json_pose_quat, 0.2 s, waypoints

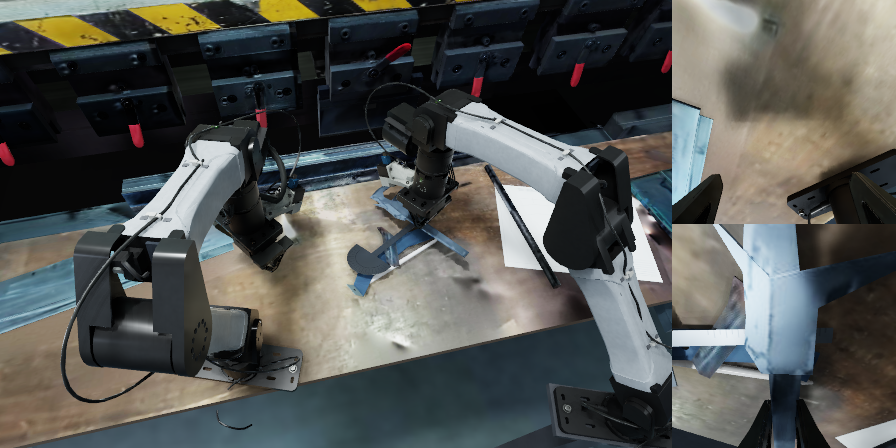R 300 22 64, -9 -4 -99, 78 -62 -5, 18. L 168 316 99, -1 0 -100, -57 -82 1, 92. Camera -187 123 717, 57 8 -82, 14 -99 0
{"right": {"position": [0.300, 0.022, 0.064], "rotation": [0.001, -0.899, -0.436, 0.050], "gripper": 0.018}, "left": {"position": [0.168, 0.316, 0.099], "rotation": [0.003, 0.953, -0.301, -0.006], "gripper": 0.092}}

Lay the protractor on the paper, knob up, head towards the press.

{"right": {"position": [0.312, -0.006, 0.101], "rotation": [0.001, -0.899, -0.437, 0.030], "gripper": 0.000}, "left": {"position": [0.186, 0.272, 0.104], "rotation": [0.000, 0.954, -0.299, -0.004], "gripper": 0.036}}
